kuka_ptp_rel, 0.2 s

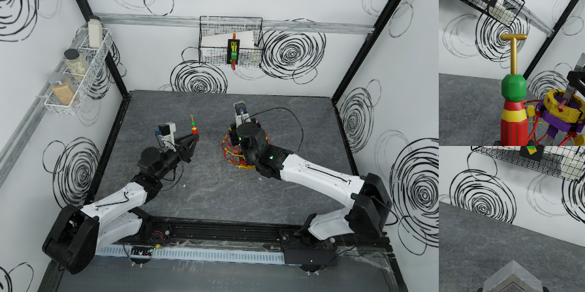R joints 54 79 60 1 42 2, 329 -34 307, 95 20 -23, 24 -95 19, 35. L joints -26 55 16 42 13 -30, 280 127 257, 79 -61 6, -56 -67 49, 17. Camera -197 24 930, 55 1 -84, 4 -100 1

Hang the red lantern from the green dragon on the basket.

R: PTP_REL {A1 -1.01, A2 -1.04, A3 0.91, A4 -2.26, A5 -2.50, A6 0.00}
R: GRIP(0.0)
L: GRIP(0.0)
